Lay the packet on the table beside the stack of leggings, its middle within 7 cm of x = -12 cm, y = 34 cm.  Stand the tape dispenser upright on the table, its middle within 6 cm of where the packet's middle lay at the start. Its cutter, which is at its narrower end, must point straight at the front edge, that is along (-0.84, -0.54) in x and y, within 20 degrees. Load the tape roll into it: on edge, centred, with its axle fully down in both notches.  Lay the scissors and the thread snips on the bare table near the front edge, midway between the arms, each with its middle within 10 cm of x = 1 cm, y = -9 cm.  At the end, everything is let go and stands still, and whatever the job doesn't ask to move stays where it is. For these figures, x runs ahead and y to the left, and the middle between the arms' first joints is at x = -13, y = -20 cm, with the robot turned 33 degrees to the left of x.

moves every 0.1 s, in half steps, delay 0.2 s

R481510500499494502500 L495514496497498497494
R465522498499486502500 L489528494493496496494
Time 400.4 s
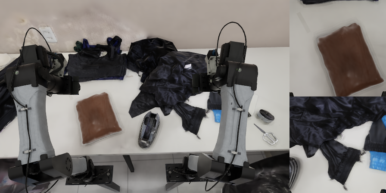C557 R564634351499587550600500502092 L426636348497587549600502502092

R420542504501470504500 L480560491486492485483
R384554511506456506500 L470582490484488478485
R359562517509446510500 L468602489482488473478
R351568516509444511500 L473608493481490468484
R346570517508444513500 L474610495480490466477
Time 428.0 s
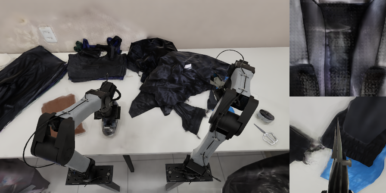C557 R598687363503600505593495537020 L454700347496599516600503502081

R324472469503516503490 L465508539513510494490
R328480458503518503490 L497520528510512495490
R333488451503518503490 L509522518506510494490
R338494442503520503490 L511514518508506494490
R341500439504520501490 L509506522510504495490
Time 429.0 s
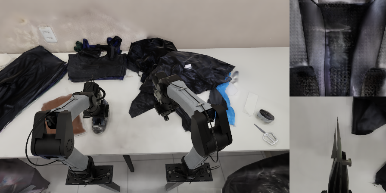C557 R525690344501600498593499538020 L440706352498598519600502502081

R356534427501526498490 L511508523508502496490
R357532430498528499490 L511508523508502496490
R350524438501528503490 L511508523508502496490
R380524461506528506490 L511508523508502496490
R419532478506526506490 L511508523508502496490
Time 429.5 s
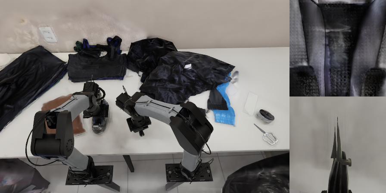C557 R495699327505600496594497534020 L440706352498598519600502502081

R460530495505520504490 L511508523508502496490
R475526504505514504490 L511508523508502496490
R484520503505508504490 L511508523508502496490
R491520497503506503490 L511508523508502496490
R495514496 L511508523507502498490
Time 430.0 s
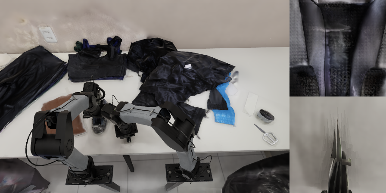C557 R482708323502600497597499524020 L440706352498598520600501502081

R495508496 L509508522507502498490
R492502497 L509508524507500498490
R494498498 L509508524507500498490
R494498498 L509508524507500498490
R494498498 L509508524507502498490
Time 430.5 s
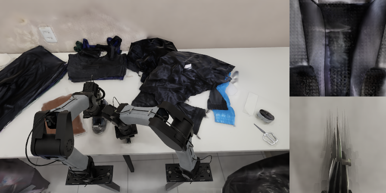C557 R482711323502600496597499522020 L440706352498598520600501502080

R494498498 L509508524507502498490
R494498498 L509508524507500498490
L509508524507500498490
L509506524507500498490
L509506524507500498490
L509508524507502498490
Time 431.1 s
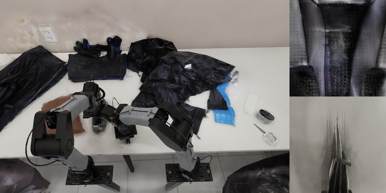C557 R481711323501600497598499522020 L440706352498598520600501502080

L509506524507502498490
L509506524507500498490
L509508524507500498490
L509508524507500498490
L509508524507502498490
L509506524507502498490
L509508524507500498490
L509506524507500498490
R500498500502500501506 L506506513507500498490
L501504503507500498490
R500498500502500501523 L501504503507502498514
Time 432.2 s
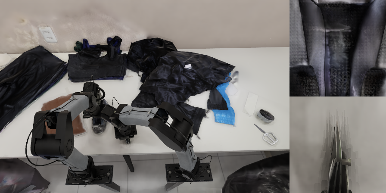C557 R481711323502600497598499522021 L440706352498598520600501502080

R502498501500500500523 L505504504505502498512
R502498501500500500513 L505502504503502497510
L505498504
L504496506
L504496506
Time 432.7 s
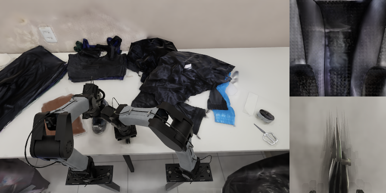C557 R481711323501600498598499522043 L440707352498597522600501502091

R497478501501500503500 L504476512505500498500
R492460506502500505500 L504456518509500499500
R510418514502506505500 L501406522509500499500
R528378524506514508500 L498354529515498499500
R572390544509534511500 L462332525522486499500
R611424564509552511500 L426342506523474500500
R649462564505562504500 L391372479517464500500
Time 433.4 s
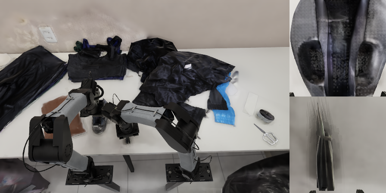C557 R486701323503600497598498518043 L440696350498598519600501503091

R663482556501564498500 L378392467515462501500
R660484553503564499500 L375404453516460503500
R657480554504564501500 L378412443516460503500
R658480550504562501500 L385426422515460505500
R657482548502560501500 L391436412515462505500
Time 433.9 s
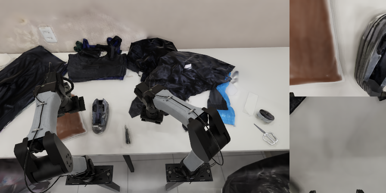C557 R519691340498600503595503469043 L413675339491597521593501536091

R658484539502558501500 L402452399514464507500
R657484537502556501500 L412462394514466509500
R658482533504556501500 L431472406512476508500
R657478535506558502500 L448484419507484504500
R657480529508560503507 L471494448506494502500
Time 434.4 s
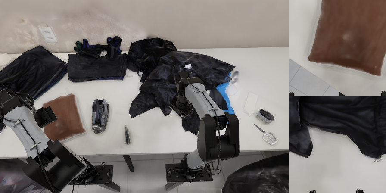C557 R550689348500600504572503431043 L391669319480595523577501564091

R658486520505562504507 L486496468506500502500
R658488508505566504509 L499496489504504501500
R658488501505570504506 L503492499504504501500
R656492488507574504510 L505492504504504501500
R656494477507576504507 L505490504
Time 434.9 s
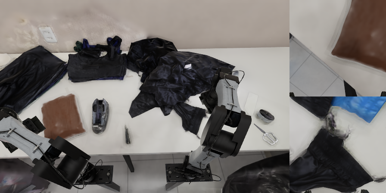C557 R590686351504600508528507404054 L384668309477595522572501569091

R654496464508578503511 L505492504
R654498458509580503509 L505492504
R652498451510582501513 L503492503
R654500447511582499509 L504492501
R650500446511582499512 L502494501
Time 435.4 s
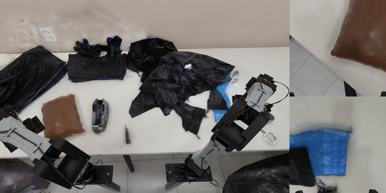C557 R620686343508599508479510403071 L384668309478595523573501569091

R650502444511582499509 L502496501
R629502449508574501509
R607504452508566503506
R573504466506550502505
R550504477504538501500
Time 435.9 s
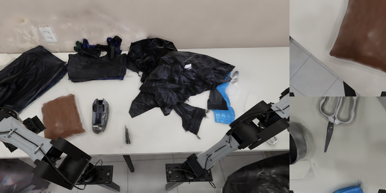C557 R650686331514599508433516427089 L385667309477594524573500568091

R528502486501524503500
R516502491501514503500
R509504492499508502500
R509504492
R509504492
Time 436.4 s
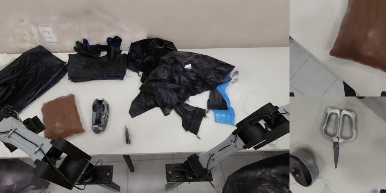C557 R657686328515599507421517441092 L385667309477594524573500568091

R509504492
R507504492
R504502495
hold
hold
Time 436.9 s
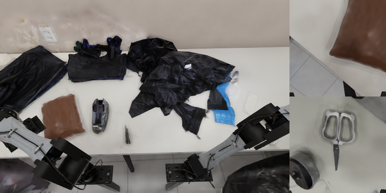C557 R658687328515599507420516443092 L385667309477594524573500568091

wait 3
R504510499
R511518498499502504500
R524542491497506509500
R532562488495508515500
R533576484494510519500
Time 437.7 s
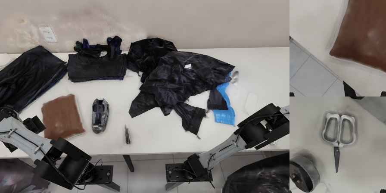C557 R660688327513599506419514443092 L385667309477594524573500568091

R531580483493510521500
R521568488496508518500
R513558492498506512500
R505544498500504506500
R501536503
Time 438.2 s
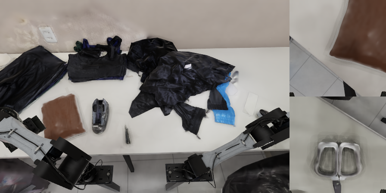C557 R666706323499600500414499448092 L385667309477594524573500568091

R499530504
R497532503
R489532501
R491530501
R489526501
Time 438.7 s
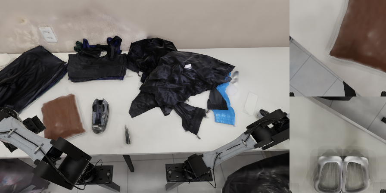C557 R668710324500600500414500449092 L385667309477594524573500568091

R489522501
R489518501
R489518501
R489518501
R489516501
R491512501
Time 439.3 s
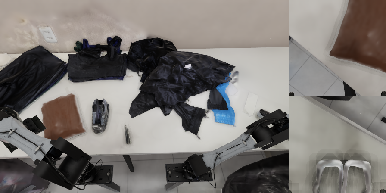C557 R667711324499600500414499449092 L385667309477594524573500568091

R495508502
R497504503
R497502503
hold
hold
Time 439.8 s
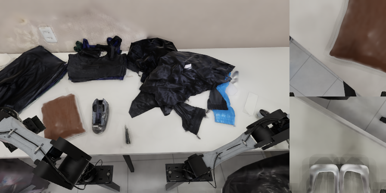C557 R666713323498600499414498449092 L385667309477594524573500568091

hold
hold
R500500500501500498461
R500502500501500498461
R498498499500500500481
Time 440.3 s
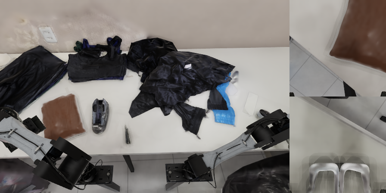C557 R667713324498600500414499449072 L385667309477594524573500568091

R494498498499500502487
R494498498500500500487
R496498499500500500487
R496486499501500498490
R502472501502500494490
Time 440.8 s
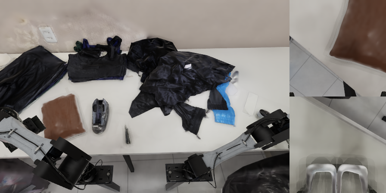C557 R667713324499600501414499449066 L385667309477594524573500568091

R509438503505500487490
R517402506507502479490
R496370518512490472490
R474348527513480468490
R426364544511456474490
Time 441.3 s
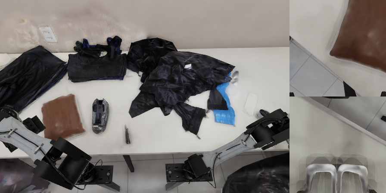C557 R665708323500600501414501450066 L385667309477594524573500568091

R389392564508436482490
R361422573503420491490
R357432571503416491490
R357434565503414491490
R355434560505414491490
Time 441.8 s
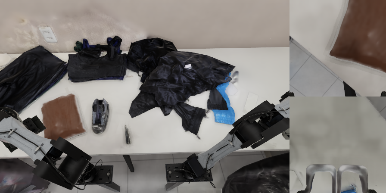C557 R640692332503600504437505423066 L385667309477594524573500568091

R350442550505414491490
R342454541504416493490
R340466530504418495490
R338474523503420497490
R337482514503424497490
